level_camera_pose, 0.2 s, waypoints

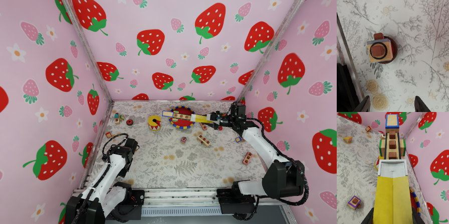R 212 635 465, -87 34 35, 15 -50 85, 38. L -254 814 239, -35 94 2, 27 7 96, 52. Camera 904, 1 78 63, 100 -2 0
R553659366413534535515450585038 L437704310465594502527507596052

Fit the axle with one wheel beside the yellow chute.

R553659366413534535515450585000 L431705309453588505517503599053
